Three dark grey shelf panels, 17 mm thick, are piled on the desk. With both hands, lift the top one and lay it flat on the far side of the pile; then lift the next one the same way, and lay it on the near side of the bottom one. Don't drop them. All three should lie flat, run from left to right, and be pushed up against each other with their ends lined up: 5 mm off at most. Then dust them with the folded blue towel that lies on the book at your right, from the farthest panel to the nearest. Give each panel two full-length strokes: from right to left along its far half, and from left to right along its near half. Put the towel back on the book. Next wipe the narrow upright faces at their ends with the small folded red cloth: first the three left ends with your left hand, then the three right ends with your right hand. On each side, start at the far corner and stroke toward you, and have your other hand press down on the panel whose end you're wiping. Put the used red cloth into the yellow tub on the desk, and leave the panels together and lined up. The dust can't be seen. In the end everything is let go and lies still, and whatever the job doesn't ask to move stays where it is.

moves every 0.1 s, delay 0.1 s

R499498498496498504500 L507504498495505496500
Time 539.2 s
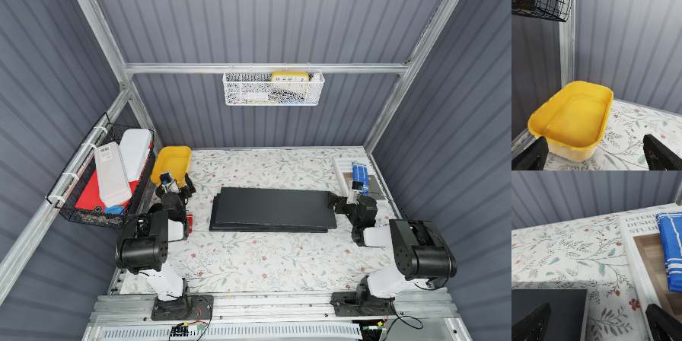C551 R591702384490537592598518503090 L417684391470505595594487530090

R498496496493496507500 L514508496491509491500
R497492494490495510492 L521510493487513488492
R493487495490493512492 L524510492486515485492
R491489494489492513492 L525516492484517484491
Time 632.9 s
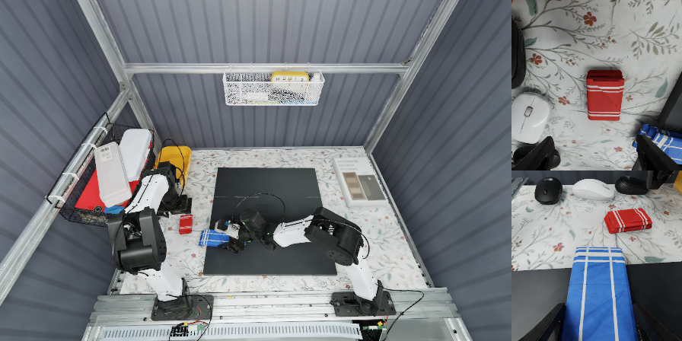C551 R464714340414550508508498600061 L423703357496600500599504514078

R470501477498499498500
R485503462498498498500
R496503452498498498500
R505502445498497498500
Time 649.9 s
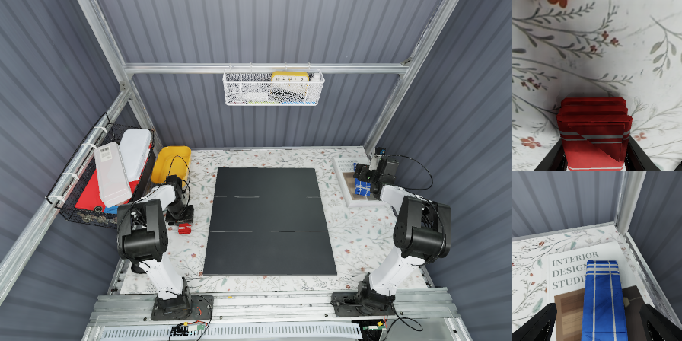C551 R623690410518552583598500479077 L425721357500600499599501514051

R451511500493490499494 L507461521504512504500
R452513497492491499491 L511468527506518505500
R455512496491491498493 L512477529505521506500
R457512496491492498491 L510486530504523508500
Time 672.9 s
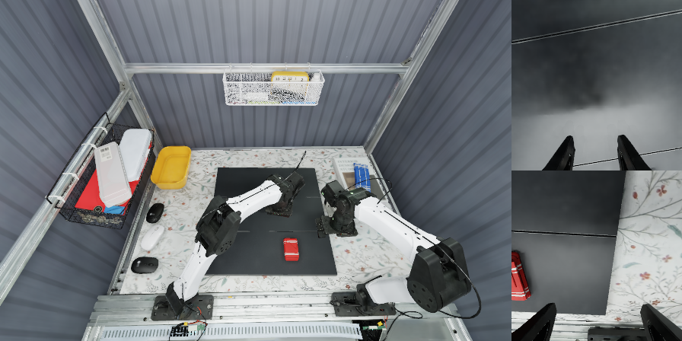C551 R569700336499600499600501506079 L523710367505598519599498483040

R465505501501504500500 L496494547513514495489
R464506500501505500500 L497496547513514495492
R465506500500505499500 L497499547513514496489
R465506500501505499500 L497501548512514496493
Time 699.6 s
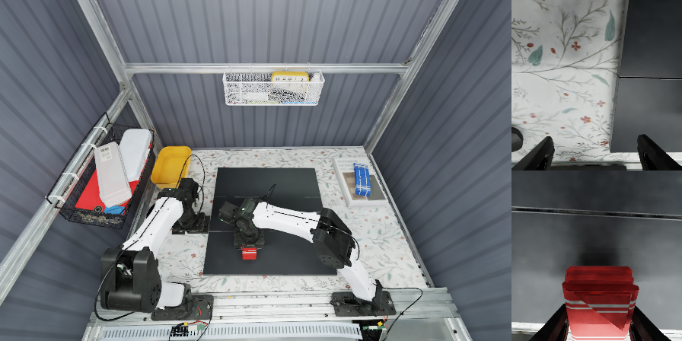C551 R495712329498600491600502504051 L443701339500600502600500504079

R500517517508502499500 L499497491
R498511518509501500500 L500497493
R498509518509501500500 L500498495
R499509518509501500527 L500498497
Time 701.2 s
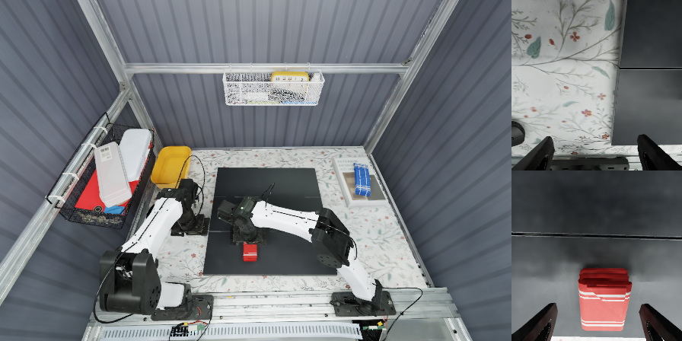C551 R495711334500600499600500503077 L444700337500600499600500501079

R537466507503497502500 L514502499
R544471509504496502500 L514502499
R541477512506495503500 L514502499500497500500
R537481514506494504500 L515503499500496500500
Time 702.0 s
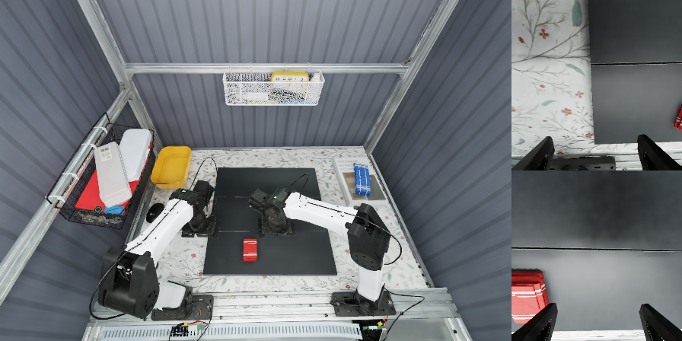C551 R521704340503600504600497504077 L454700335500600500600500499079

R533482515508492505500 L526505500499496500500
R533484515507492505500 L530506501499496500500
R534484514507492504500 L532505501500495500500
R534484514508492504500 L534504502500495500500
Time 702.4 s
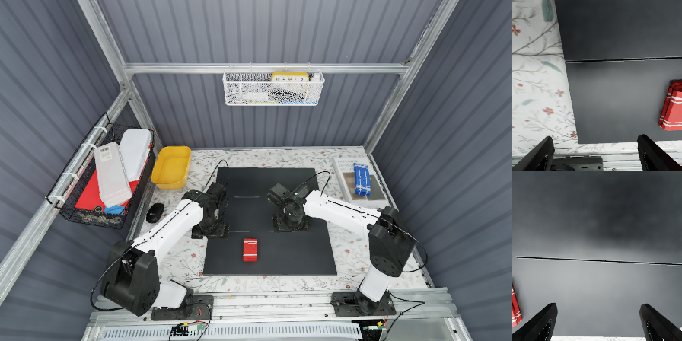C551 R535702344501600508600498506077 L462701334500600499600500498079

R534484514508491504500 L534504502500494500500
R535485514508491504500 L534505502500494500500
R534485515508491504500 L534505501500494500500
R534485514508491504500 L534505500500495500500
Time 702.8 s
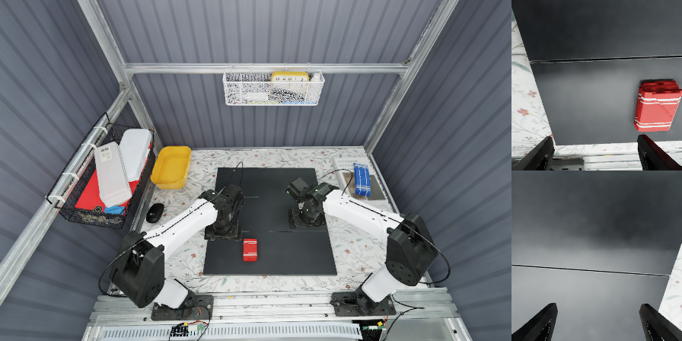C551 R548701349500599513600499509077 L473701333500600500600500498079

R533486514508491503500 L535505500500495500500
R530486513507491503500 L532505500499495500500
R525487510507491503500 L528506501499495500500
R518488509506491504500 L523506501499495500500
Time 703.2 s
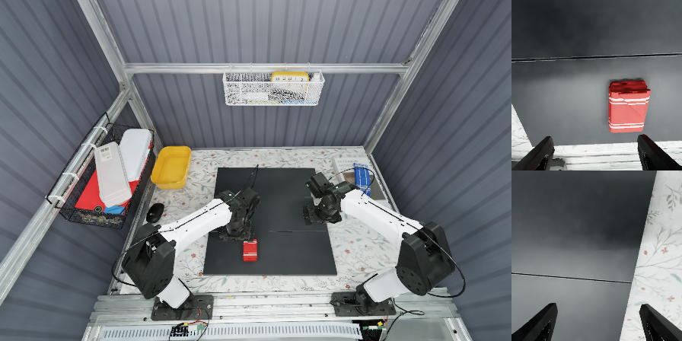C551 R562699353501598517599498511077 L484702333500600500600500498079

R508489505505491504500 L515505501499495500500
R504489505505492505500 L513504500499496500500
R503489504505493505500 L512505500499497501500
R504489504504494505500 L513505500
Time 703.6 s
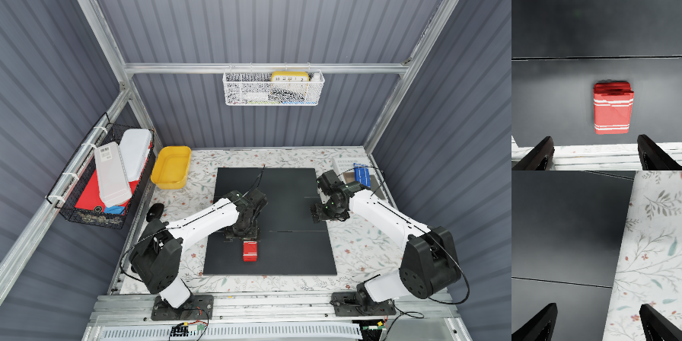C551 R568699355500598520599497515077 L489702333501600500600499500079

R504488504504495505500 L511506500
R502489504504495504500 L509506500
R500489503505495505500 L508505500
R500489503505495505500 L509505500
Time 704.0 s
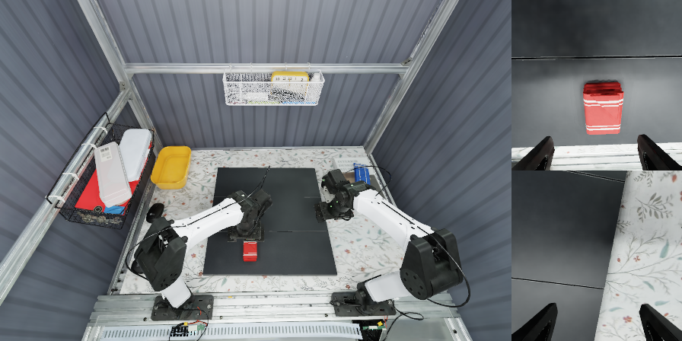C551 R572698356500598520599497516077 L492702333501600500600499500079

R501489503505495505500 L508505500
R498489503505496505500 L506505500
R495490502504496504500 L503505500
R493490501504496504500 L502506500
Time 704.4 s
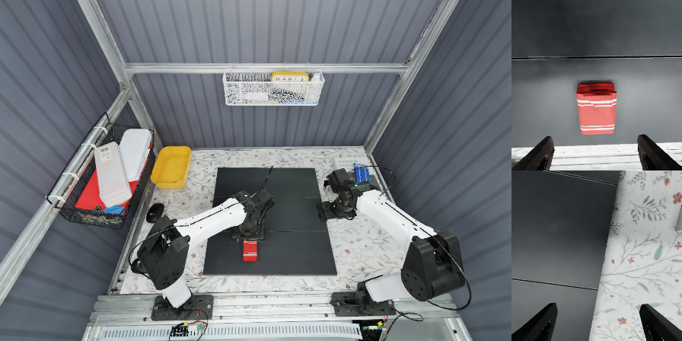C551 R574698356500598521599497517077 L494702333501600500600499500079

R493490501504496504500 L502506500
R493490501504497504500 L502506500
R493490501504497505500 L502504500
R494491501503497504500 L501502501
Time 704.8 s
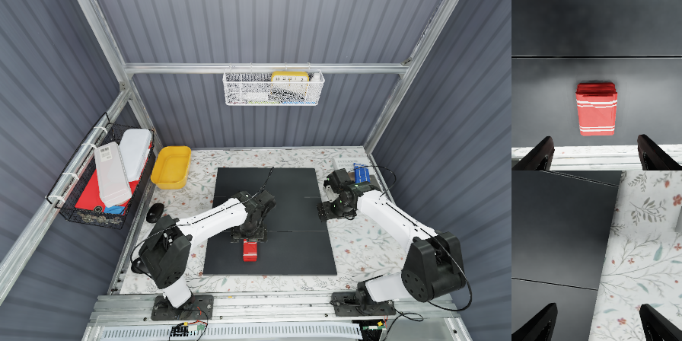C551 R574697356499597523598497518077 L494703332500600499600500501079

R495495501502498503500
R497499500
hold
hold
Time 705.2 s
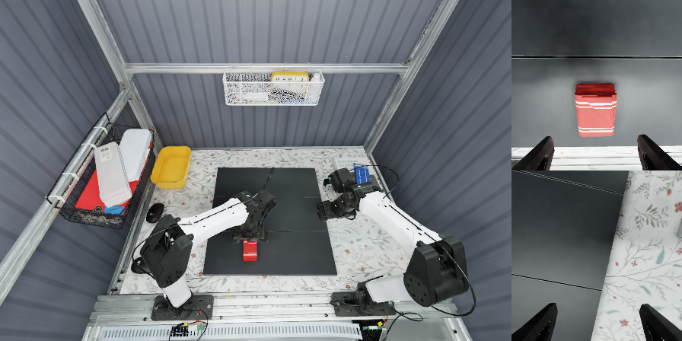C551 R572696356495597525598500520077 L495703333500600499600500502079

hold
hold
L500510498
L500519496
L500527492
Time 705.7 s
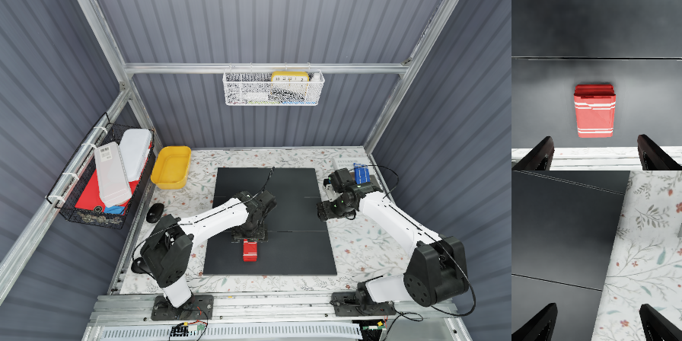C551 R572696356495597525598500520077 L495704333501600500600499502079

L498532490
L499533490
L501532492
L501522495
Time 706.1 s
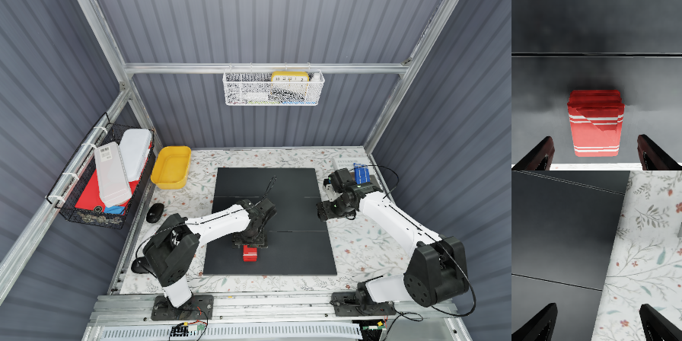C551 R572696356495597525598500520077 L495713330499600499600501502079

L501513497
L500506499
L498504497
L496505496500499501494
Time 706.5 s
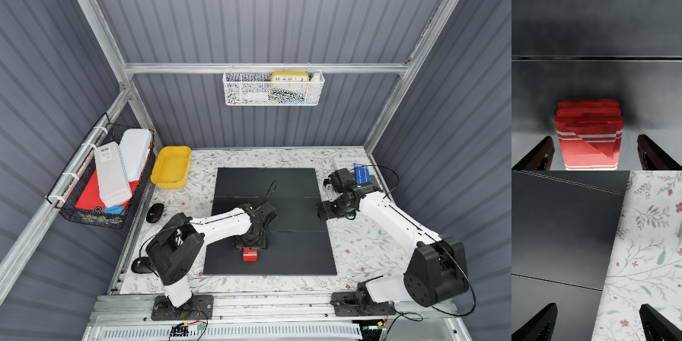C551 R572696356495597525598500520077 L496716330501600500600499502079

L495505495499500501494
L495503496499500501488
L497501498500500500488
L499499499500500500488
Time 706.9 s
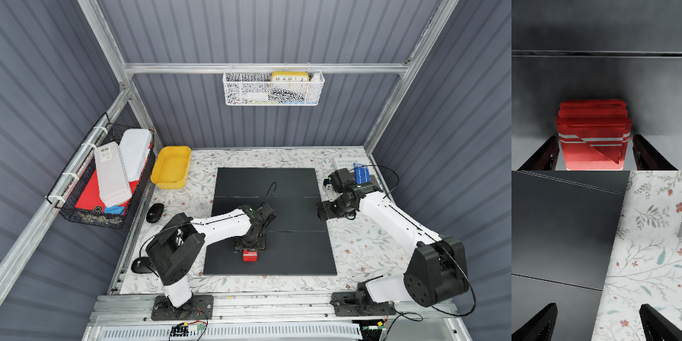C551 R572696356495597525598500520077 L495718329500600499600500502068

L499499499500500500488
L500498501501500500488
L501498501501500499488
L501498501501500499488
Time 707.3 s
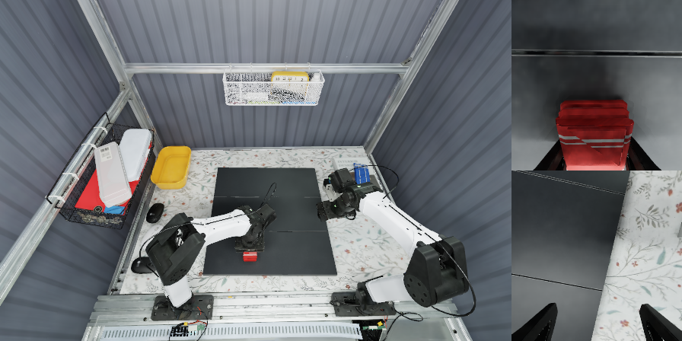C551 R572696356495597525598500520077 L495718329500600499600500502052

L500498501501500500494
L500498500500500500494
L499483501500500500494
L499469502501500499504
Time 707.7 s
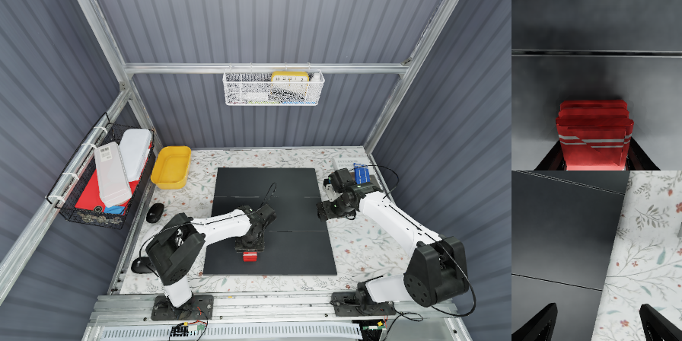C551 R572696356495597525598500520077 L495718329500600499600500502051

L492463511502499500500
L485464520502498501500
L474476527502497503500
L467486531502498505500
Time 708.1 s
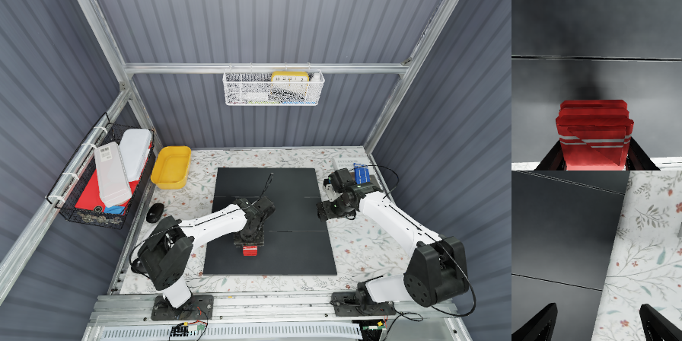C551 R572696356495597525598500520077 L494708333503600502600497505051

L465490533502499505500
L468488535503500504500
L470488537504501503500
L470490537504501504500
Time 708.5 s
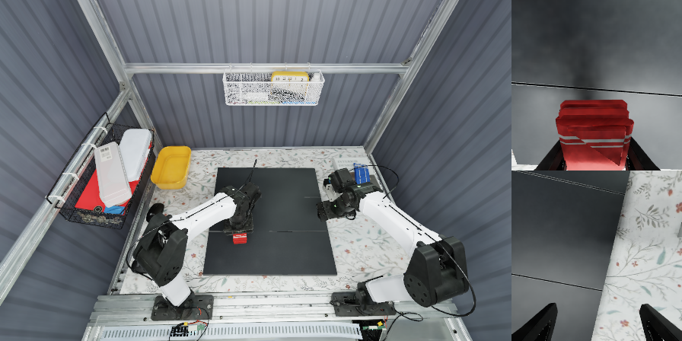C551 R572696356495597525598500520077 L484705343500600504599500511051

L470492536503501504500
L470494537503501505500
L470496537502501505500
L469496536502500505500
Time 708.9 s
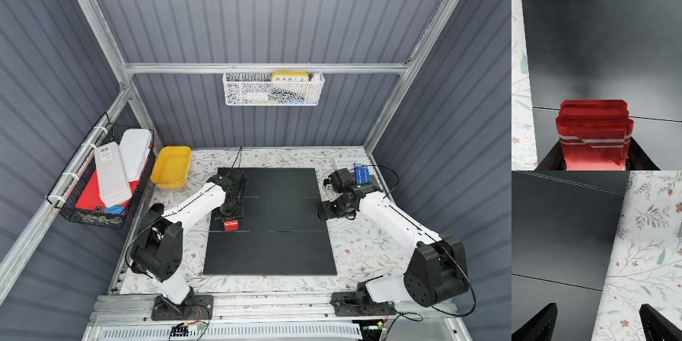C551 R572696356495597525598500520077 L474701354499600509599500515051

L469496537502500505500
L469495537502500505500
L469496537502500505500
L468497536503499505500
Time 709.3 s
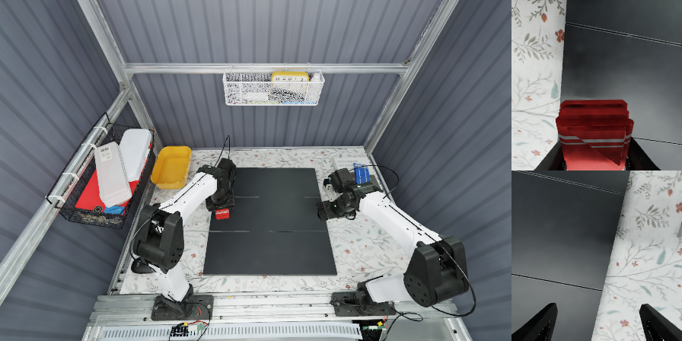C551 R572696356495597525598500520077 L465699365496599512598502519051

L467497535503498505500
L467498536503498505500
L467498538504497506500
L466499537505496506500
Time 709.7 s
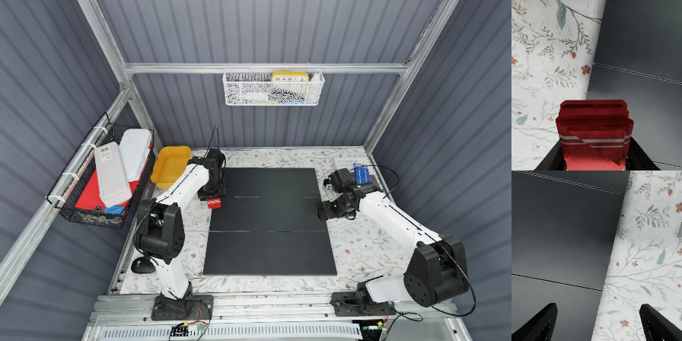C551 R572696356495597525598500520077 L455697376492598517597504524051

L465499536506495506500
L464498538507494506500
L464498541509493507500
L464498542510493507500
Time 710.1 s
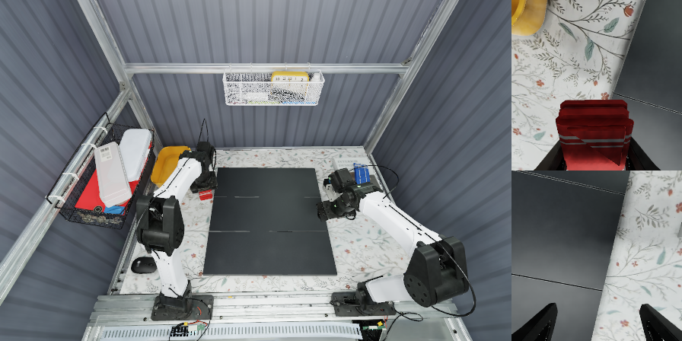C551 R572696356495597525598500520077 L445695385487597521595506531051

L463499541510492507500
L461499542511491507500
L460499542512490508500
L459499542513489508500
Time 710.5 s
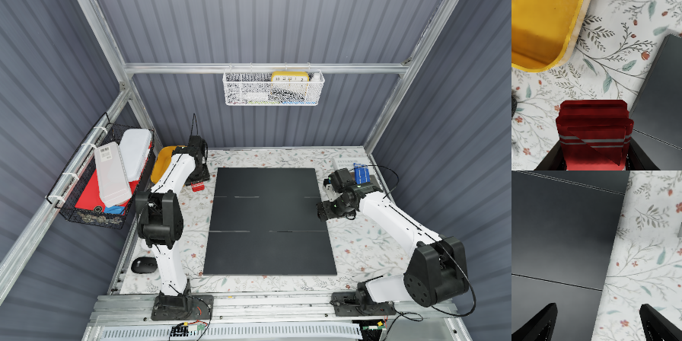C551 R572696356495597525598500520077 L435694395480594528591508540051

L459499542514487509500
L458498542515486509500
L457497542516485509500
L456497542516485508500
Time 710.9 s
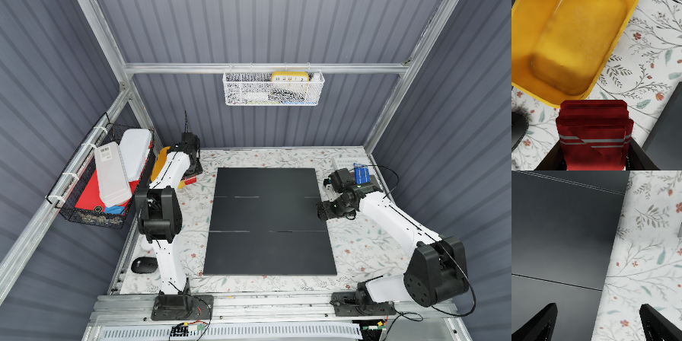C551 R572696356495597525598500520077 L424694404470589535586509551051

L455496543517484508500
L454496542517484509500
L466497532513488507500
L469497529512489507500
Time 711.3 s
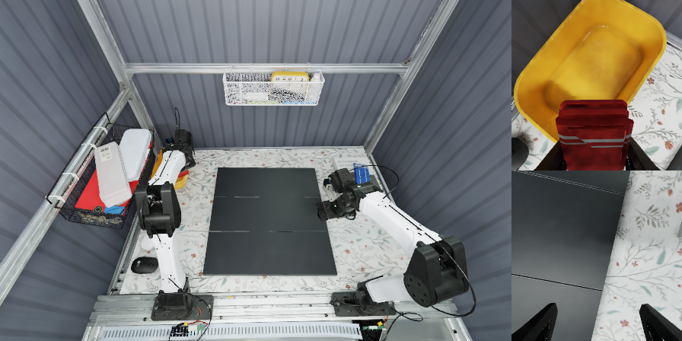C551 R572696356495597525598500520077 L413694413459582541577507563051

L471496528512489506500
L469496529512489506500
L474499523510491505500
L476500519508492505500
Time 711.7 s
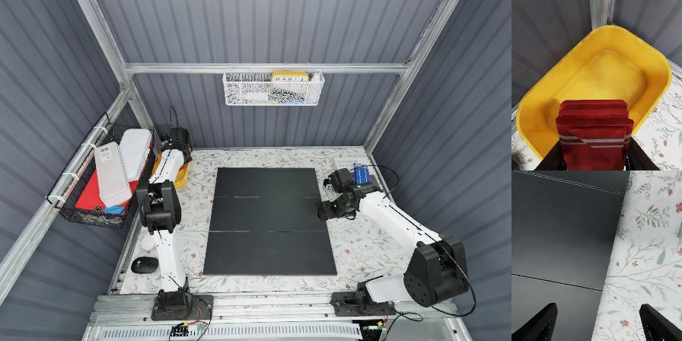C551 R572696356495597525598500520077 L406693419453576544571504570051

L479500518507493505500
L480499519508493505500
L480500517507493504500
L481501515506494504500
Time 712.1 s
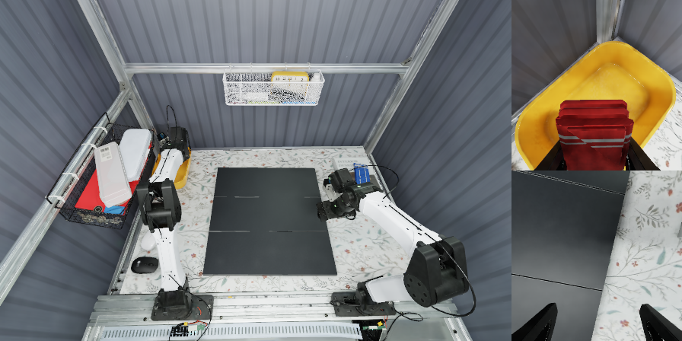C551 R572696356495597525598500520077 L403693422448573545568503573051

L481500515506494504500
L482501515506494504500
L482501515506494504500
L485502513505495503500
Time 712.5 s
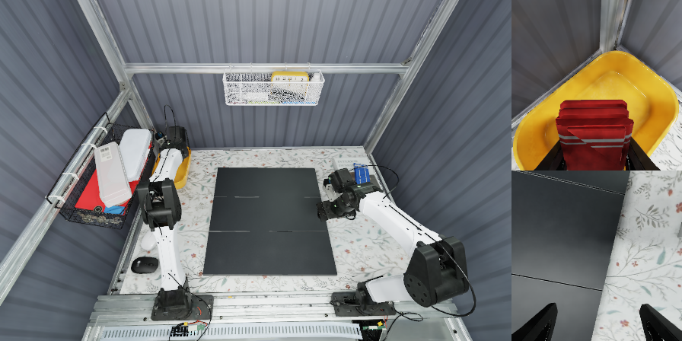C551 R572696356495597525598500520077 L400692424446571546565501576051

L487502510504496503500
L488502509504497502500
L489502508503497502500
L490502508503497502500
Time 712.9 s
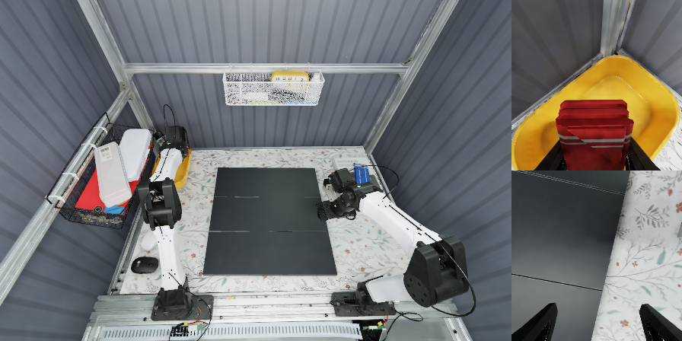C551 R572696356495597525598500520077 L399692425445570546564501577051

L490502508503498502500
L492503507502498502500
L494502504
L497500503
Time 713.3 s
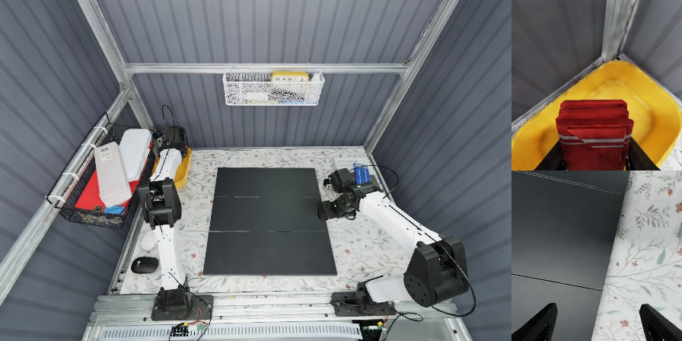C551 R572696356495597525598500520077 L397693427443568546563500578051

L499498501
L500497501
hold
hold
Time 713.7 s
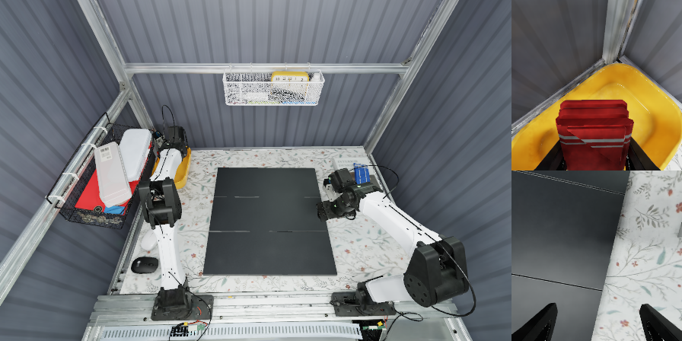C551 R572696356495597525598500520077 L396693427442567546562500578051

hold
L501502499
L501502499
L501502499
L501502499
L501502499
hold
L501501499
L501502499
L501502499
L501502499
L501501499
hold
L501516499497500496500
L501529499494500492500
L502542499491501488500
L502548500489501486500
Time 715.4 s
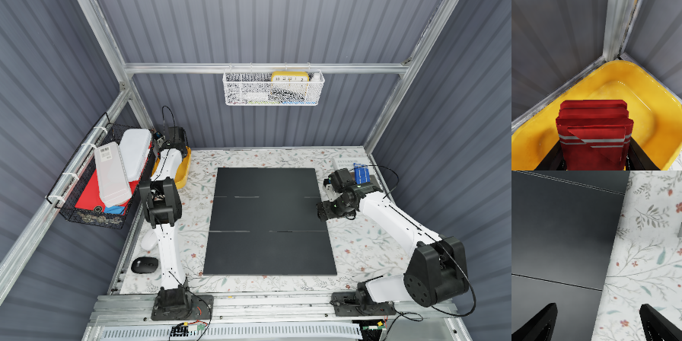C551 R572696356495597525598500520077 L397696427443570544562501578051

L502542498490501486500
L503534498492500486500
L505527497494501487500
L505523498495501488500
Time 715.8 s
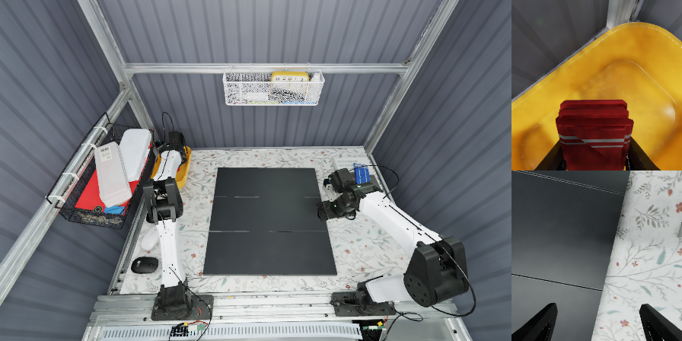C551 R572696356495597525598500520077 L396710427451580536562502578051

L505516498496500491500
L504509499498500494500
L504504498499500495500
L503501499499500496500
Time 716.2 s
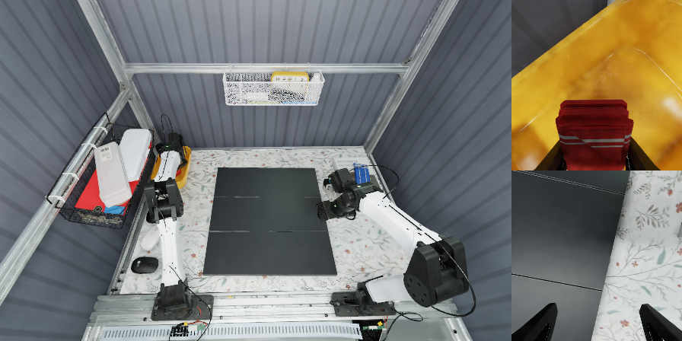C551 R572696356495597525598500520077 L396715427456584533562502578051

L503501499500500497515
L502500500500500497515
L502502499500500498511
L501502499
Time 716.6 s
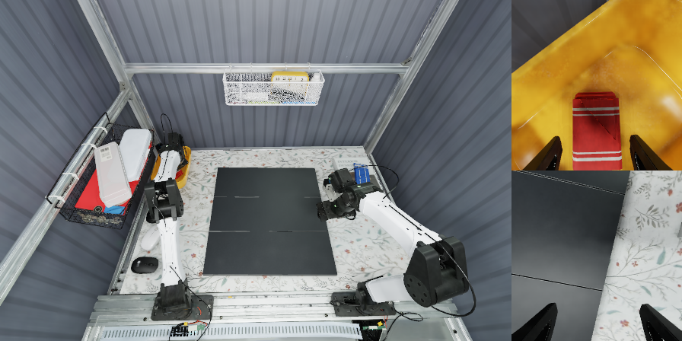C551 R572696356495597525598500520077 L397715427458584533562501578065

hold
hold
L499487499503500503500
L499474499506500507500
